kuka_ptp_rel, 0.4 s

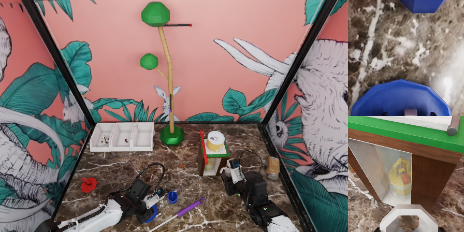R joints 14 57 25 3 -5 -4, 314 -211 142, 81 29 -50, 34 -94 1, 45. L joints -34 78 33 -25 7 21, 202 139 22, 20 -29 -93, -84 -55 -1, 34. Camera -48 15 882, 70 1 -71, 0 -100 -1

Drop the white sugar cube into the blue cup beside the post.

R: GRIP(0.0)
L: PTP_REL {A1 -0.06, A2 -0.04, A3 -0.13, A4 0.05, A5 0.00, A6 -0.06}
L: GRIP(32.5)
